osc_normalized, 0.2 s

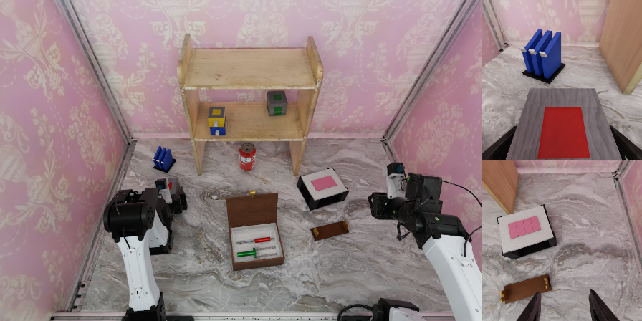R 298 -328 200, 71 0 -71, -1 -100 -1, 49. L 443 341 27, 97 8 -25, 8 -100 0, 88. Camera -119 70 883, 64 1 -77, 0 -100 -1

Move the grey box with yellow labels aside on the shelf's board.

[0.000, 0.000, 0.000, 0.000, 0.000, 0.000, -0.05, 0.000, -0.004, 0.017, 0.000, -0.004, 0.000, -0.87]
